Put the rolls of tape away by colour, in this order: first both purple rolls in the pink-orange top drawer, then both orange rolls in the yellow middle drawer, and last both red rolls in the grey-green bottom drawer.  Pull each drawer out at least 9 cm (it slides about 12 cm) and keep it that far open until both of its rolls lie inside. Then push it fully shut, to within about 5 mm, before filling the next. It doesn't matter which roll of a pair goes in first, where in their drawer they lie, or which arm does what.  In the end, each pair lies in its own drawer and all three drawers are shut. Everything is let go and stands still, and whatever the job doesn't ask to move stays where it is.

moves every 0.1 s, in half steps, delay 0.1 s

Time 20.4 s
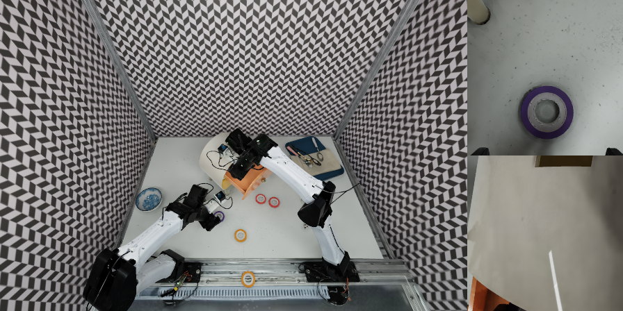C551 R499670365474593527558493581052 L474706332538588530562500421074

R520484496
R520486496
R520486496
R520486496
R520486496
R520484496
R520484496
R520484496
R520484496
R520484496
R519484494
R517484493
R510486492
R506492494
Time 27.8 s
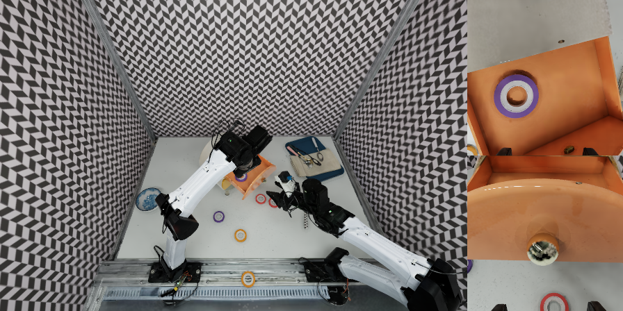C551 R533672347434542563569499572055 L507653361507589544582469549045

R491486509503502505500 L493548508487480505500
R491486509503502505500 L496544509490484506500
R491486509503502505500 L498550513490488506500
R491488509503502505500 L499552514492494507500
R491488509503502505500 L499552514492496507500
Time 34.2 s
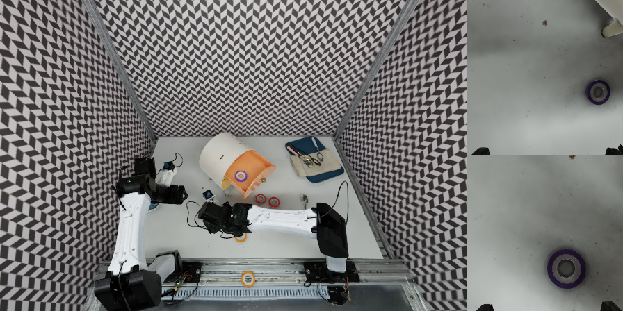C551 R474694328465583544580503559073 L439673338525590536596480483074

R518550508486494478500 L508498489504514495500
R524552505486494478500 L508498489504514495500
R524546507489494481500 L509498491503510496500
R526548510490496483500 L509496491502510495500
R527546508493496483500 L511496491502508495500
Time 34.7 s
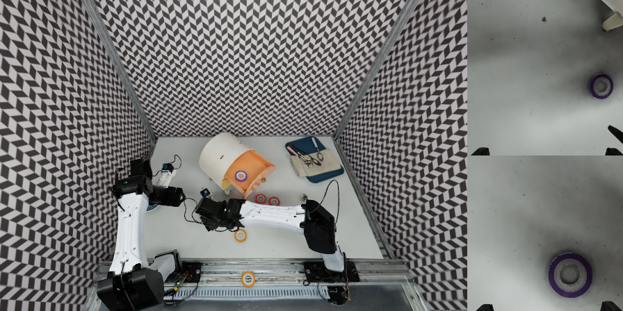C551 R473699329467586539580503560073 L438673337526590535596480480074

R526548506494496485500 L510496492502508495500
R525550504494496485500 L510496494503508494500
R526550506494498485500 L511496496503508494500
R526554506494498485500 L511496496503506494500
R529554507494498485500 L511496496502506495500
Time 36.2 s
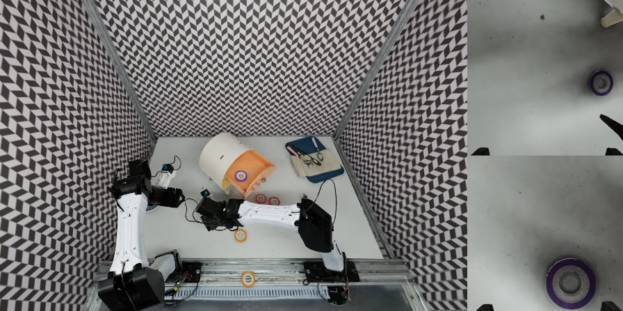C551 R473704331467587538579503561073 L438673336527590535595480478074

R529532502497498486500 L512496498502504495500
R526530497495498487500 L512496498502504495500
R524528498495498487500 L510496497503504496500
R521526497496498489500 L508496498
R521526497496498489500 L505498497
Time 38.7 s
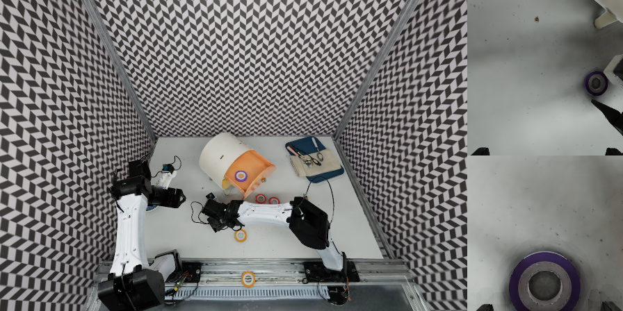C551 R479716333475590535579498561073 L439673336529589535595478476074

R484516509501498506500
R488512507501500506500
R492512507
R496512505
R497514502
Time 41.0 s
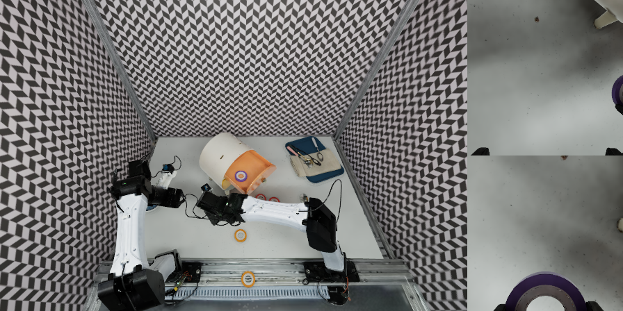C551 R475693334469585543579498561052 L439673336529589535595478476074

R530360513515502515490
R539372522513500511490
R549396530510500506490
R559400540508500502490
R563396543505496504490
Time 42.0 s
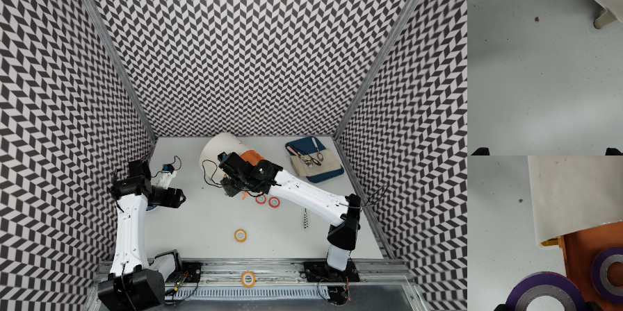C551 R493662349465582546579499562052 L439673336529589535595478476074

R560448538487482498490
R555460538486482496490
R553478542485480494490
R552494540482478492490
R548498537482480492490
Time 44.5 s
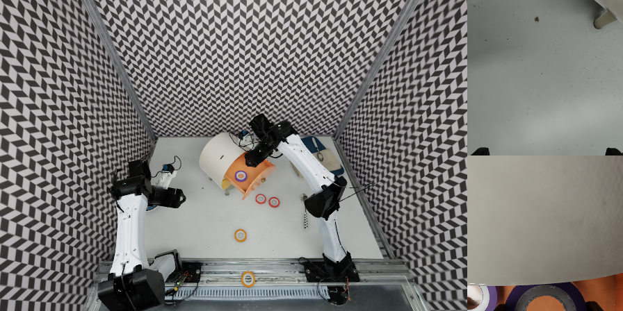C551 R514667377468592522569507572052 L439673336529589535595478476074

R496456493510498510490
R495456491508498510490
R495456491508498510490
R495456491508498510490
R497458490508498510490
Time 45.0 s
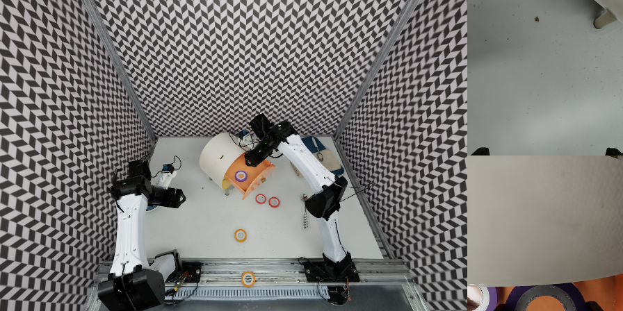C551 R514667377468592522569506572052 L439673336529589535595478476074

R497458490508498510490
R497458490508498510490
R497458490508498510490
R497458490508498510490
R496460493507498508490
R497474495506498506490
R496490497
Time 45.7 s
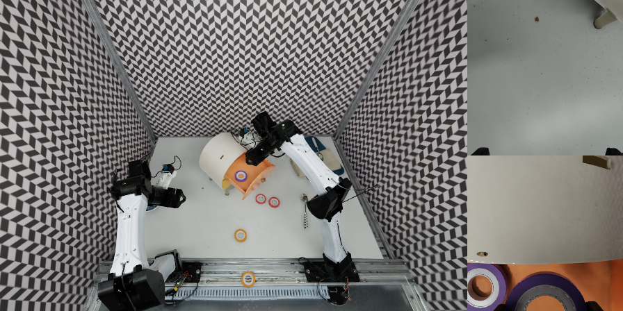C551 R514662376465590525568507573052 L439673336529589535595478476074

R496498497
hold
hold
hold
R495506503 L508504493500506500500
R494514506 L514506488501510502500
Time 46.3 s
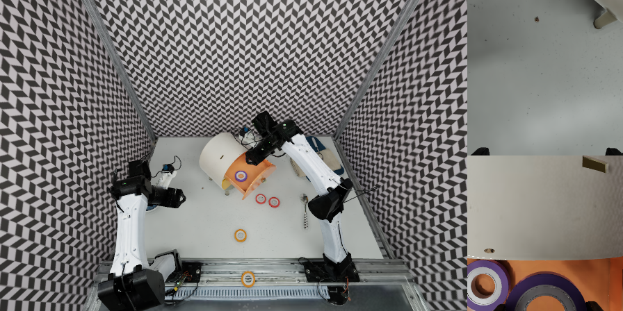C551 R514662376464590525568507573052 L439673336529589535595478476074

R488532511 L533512473501524506500
R483542514 L548514459502536508500
R482542517 L558518447502544512500
R480536518 L556520441502548515500
R483524514 L557522438503548517500
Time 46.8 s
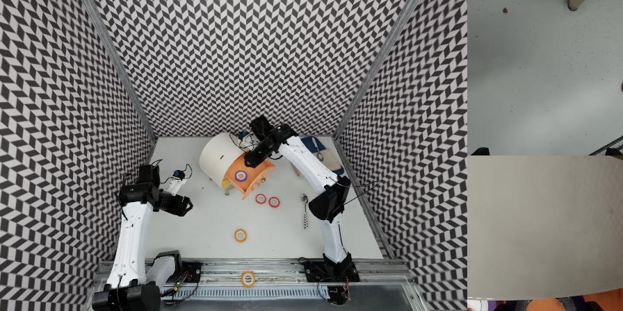C551 R513671378465591523568507573052 L450676328534589529587481455074

R483514511 L554522440501548518500
R488506507504502503514 L552524441502546520500
R490498503504502503510 L549524443502544520500
R493496499501500502506 L547524444502540520500
R494498497 L547522449504538519500
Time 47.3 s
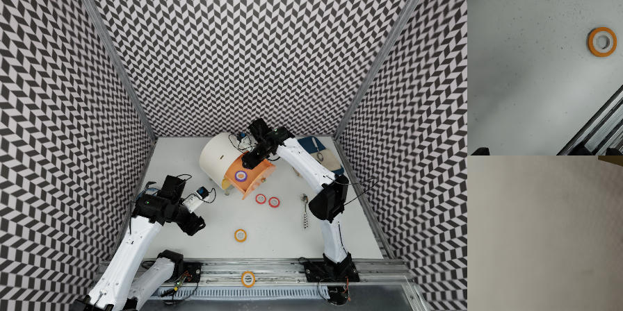C551 R511673380464590525568507573062 L464680314536592516564489424074

R498488492 L547522453505536518500
R501476490 L548522459507534517500
R509452483 L550520463509532516500
R517432477 L556518464508532514500
R525426468502502503500 L558518468508532514500
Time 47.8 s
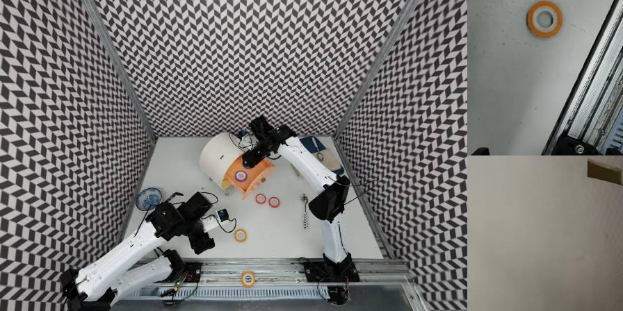C551 R512665379462588528568506573062 L476683301532595506535494406074

R534436463503504505500 L557520471510530513500
R532464464501504502500 L542514486509520509500
R534460463507504508500 L548510483510522506500
R539458462511506512500 L554510477510528506500
R547462458516508516500 L567514465509538509500
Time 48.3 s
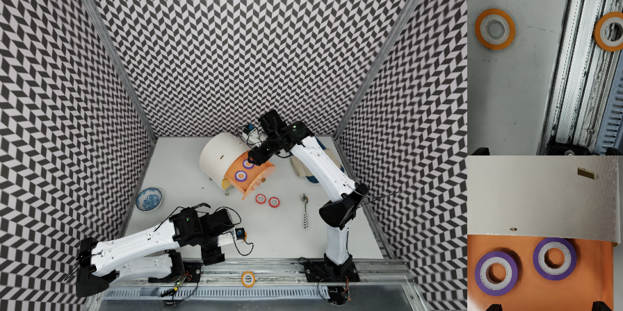C551 R517655372459586531568505574062 L483688293524597500515496401074

R548454462522510522500 L577512462510542506500
R548466462525510525495 L581510464510542501500
R544478464525510525495 L580510462510546501500
R540500464525508525495 L578516463510546501500
R534510467526506527500 L578520463510548501500
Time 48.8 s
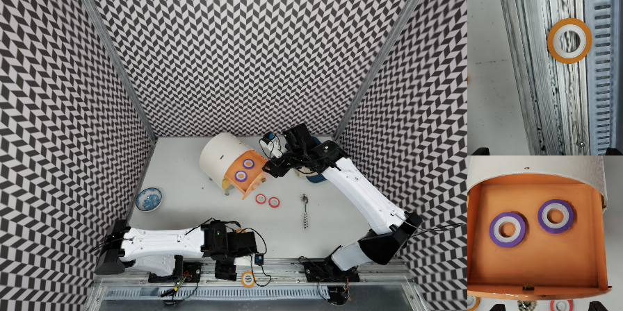C551 R531650357451575544569503572056 L496694281513599494482496402074

R527524471529506527500 L569524468508544502500
R520530475530504529500 L562526475507542501500
R509536483533504530500 L549528484507536501500
R501538490534502532500 L540528489506534499500
R491534500533502530500 L531526494505526497500
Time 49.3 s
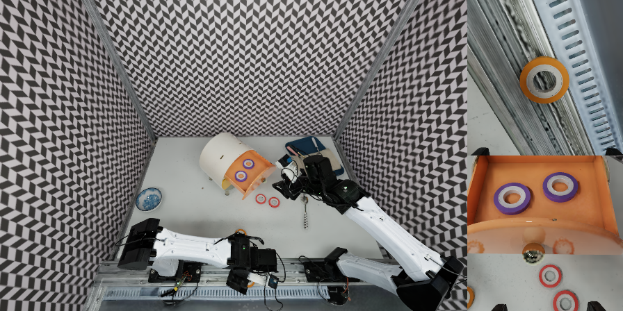C551 R538661346443563553569502572055 L505701275507600493460497408074

R483526507530502529500 L526524497504518495500
R481502515523502524500 L521516500504512495500
R477498517521502521500 L513520502504508500500
R474498515520502519500 L505526502504506503500
R478504510513502516500 L503526501504504503500
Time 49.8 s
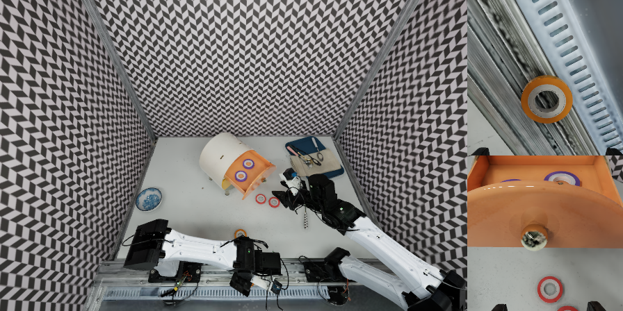C551 R537669345436547561569500573055 L508704275509599493452498412074

R480504513510504513500 L501524502
R481496520510504513500 L503520501
R485500518508504510500 L504518503
R486504519504506507500 L504516503
R484502520503506505500 L502516503
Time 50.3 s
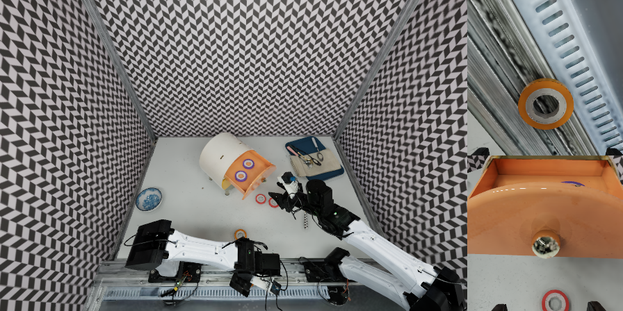C551 R535671345433540562568499573055 L508706274509599493452498412074

R484504520500506504500 L499516503
R487504521499506503500 L499514503505504504500
R487504521499506503500 L499512503505504504500
R488502520499506503500 L499512503505502504500
R487498518499506503500 L499510503
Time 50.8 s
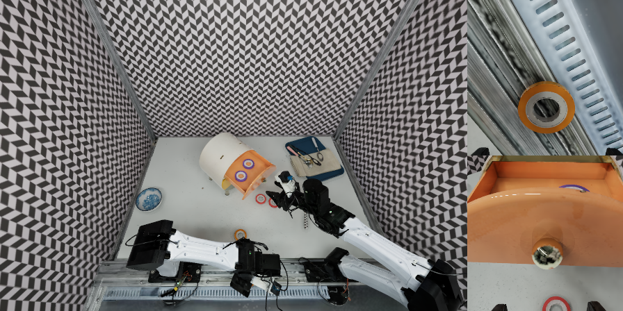C551 R532672347433540562568500574055 L508707274508599493452498412074

R491494517501506502500 L500508504
R493492516501506502500 L500508504
R494490515502506503500 L500508504
R494488515502506503500 L500508504
R494488515502506503500 L500508504
R494490515502506503500 L502508503
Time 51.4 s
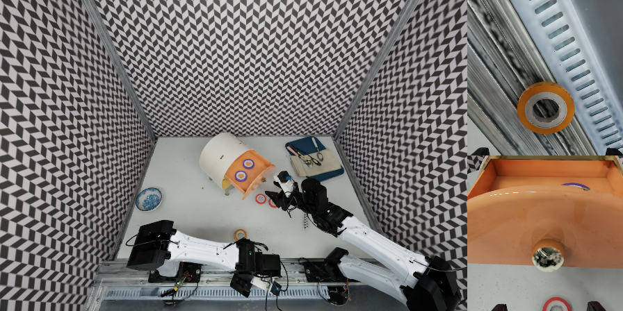C551 R532672347433540562568500573055 L508708274508599493452498412074

R494490515502506503500 L502506503
R494490515502506503500 L502506503
R493492513499506503500 L500506504
R495492512499506503500 L500504504
R495492512 L500504504
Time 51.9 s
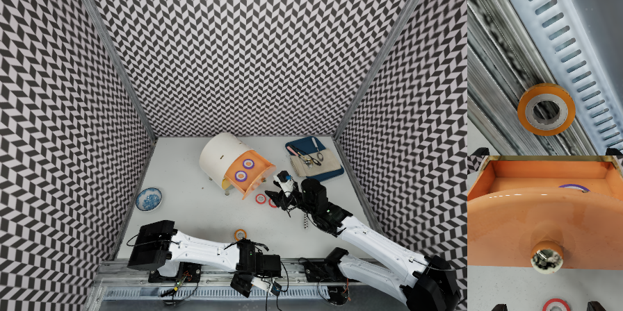C551 R532673348433540563568500573055 L509708274508599494452498412074

R497488511 L500502504
R497488511 L500502504
R497488511 L499502503
R497488511
R497488511 L499502503
R497488511 L499502503
R497488511
R496488509
R498492505
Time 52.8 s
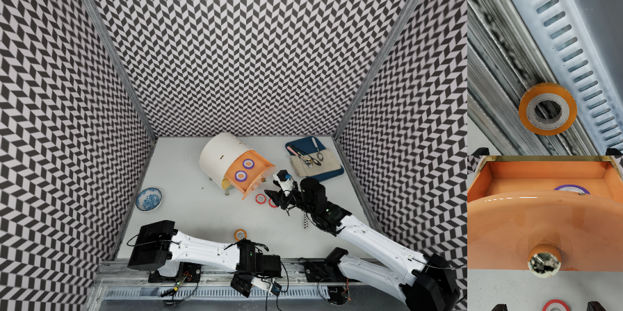C551 R532672349434540564569500572055 L509708275508600494452499413074

R499496503
hold
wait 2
R481498515 L503526496
R463496532 L503552494
R454494541 L503562494
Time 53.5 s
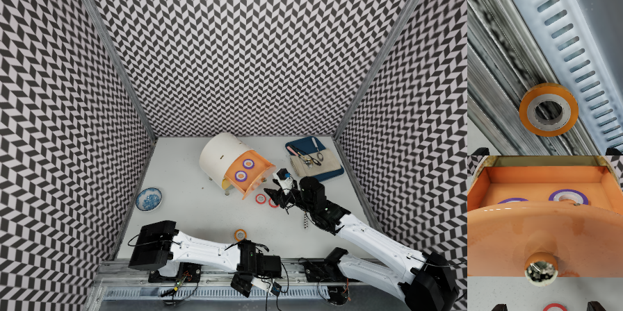C551 R530671350434540564570501572055 L509710274507600495451499413074

R460492538 L506558494
R459488541 L516536496499500494500
R454488544 L517526497498498492500
R443488554 L513518499499498494500
R438488557 L509518500
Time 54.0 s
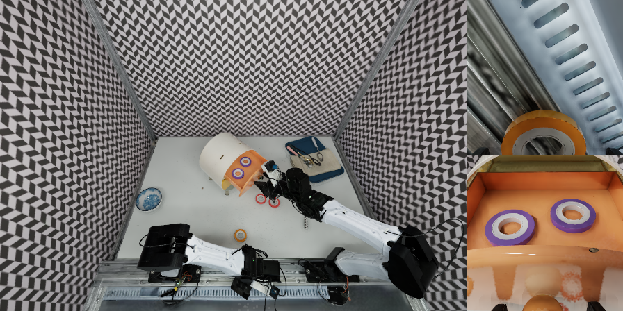C551 R521672359435541563570501572055 L509719274506600495450499413074

R438488557 L506516499
R439488555 L503512501499498498470
R441488554 L500510500499498498470
R449490544 L497510499498498501485
R457492538 L493510499498498501493
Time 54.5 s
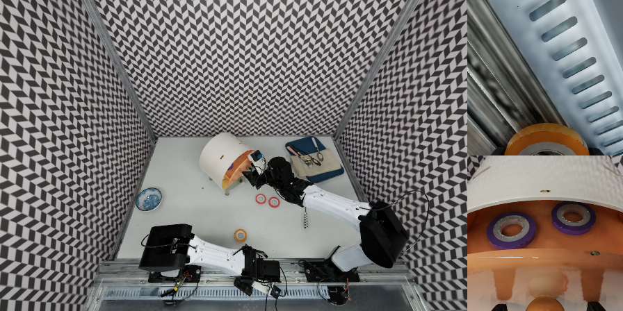C551 R508671372434540564570501572055 L510720274508600495450500413052

R469494526 L490510499499498503493
R473498522 L490510499497498504493
R481500515 L490500499
R485504510 L490488499
R488504507 L494468501498500501490
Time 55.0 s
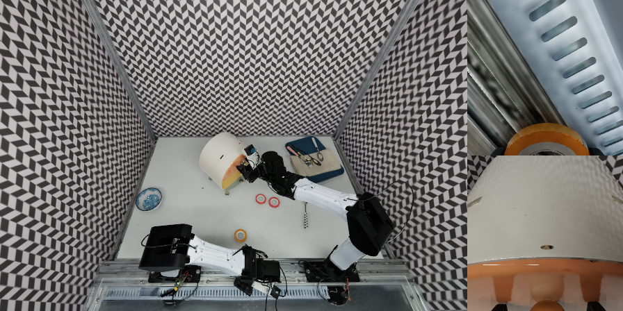C551 R503670377434539565570500571055 L510720274508600495450500413052

R489506504 L493446504
R490506503 L497436523501502497504
R492506502 L503432542502504492500
R499506494 L500448557504504491490
R505508488 L496462562505506493490
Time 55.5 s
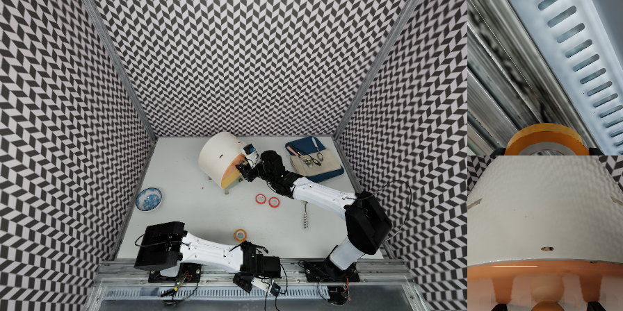C551 R503669377434539565570500571055 L509714278508600496449501414052

R516508480 L496470555505508493504
R526508469 L498472549504508491500
R544510455501500502500 L501472543504508491490
R554504449505502504500 L501474538504506491490
R561512445508506510500 L501476531505506493504
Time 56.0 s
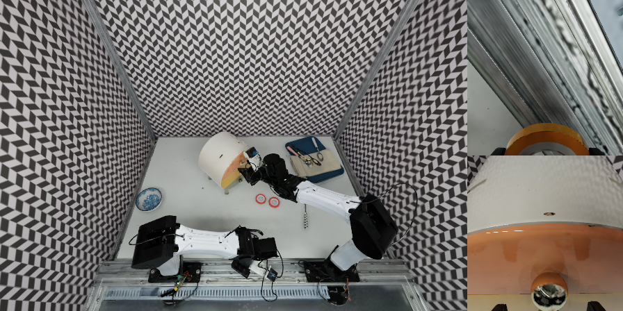C551 R507671373435540564570500571055 L508712287509600498447503415052

R561516450510508513500 L501474527502504492500
R558528456511506512500 L502474524502504492490
R550530463511502512500 L502472524502502492490
R536530473513498511500 L504474519502502492504
R525530479512496509500 L504474516502500492500
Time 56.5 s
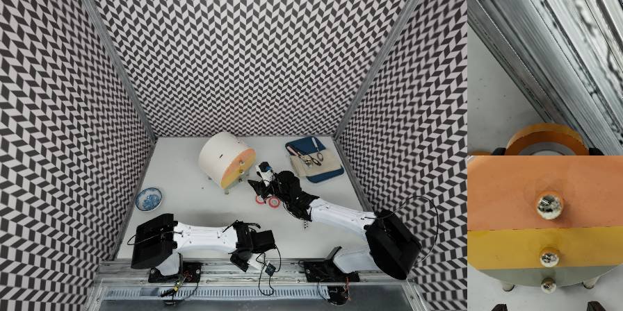C551 R517679362434533567572501570055 L508711291510599499445505417052

R514514488511496508500 L507474512502500492490
R501512497508494507500 L506476510501498493490
R493516504507494505500 L507476508501498493504
R497526502504494503500 L507476508501498493500
R497528504 L508476507501498493490
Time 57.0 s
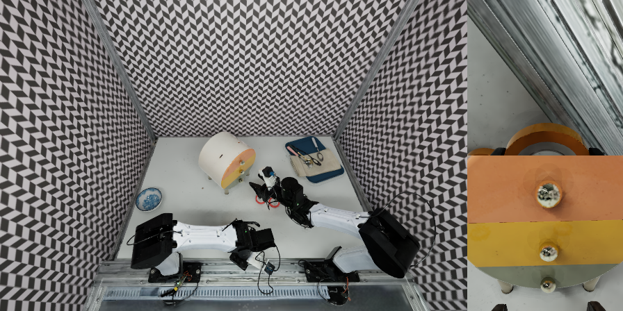C551 R517680362432526568571501571055 L507711292510600499444505417052

R496522505 L508476507501498493490
R493520508 L508476507501498493504
R493516508 L508476507500498491500
R491508509 L508476507500498491500
R490502510 L508478507501498493490
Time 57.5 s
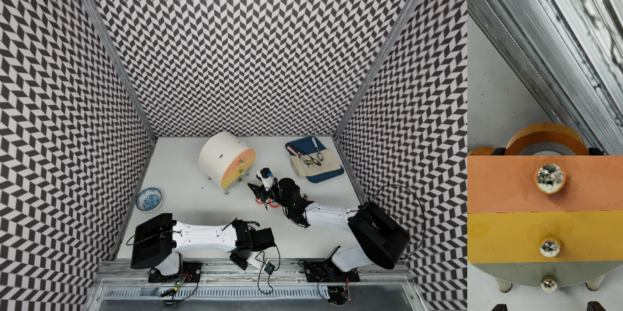C551 R516683363431527568570501571055 L507710292511599500444506417052

R491504509 L506482503501498493490
R494508506 L506484503502498495504
R496508505 L506486503
R497506502 L506486503500498496490
R498504501 L505486502
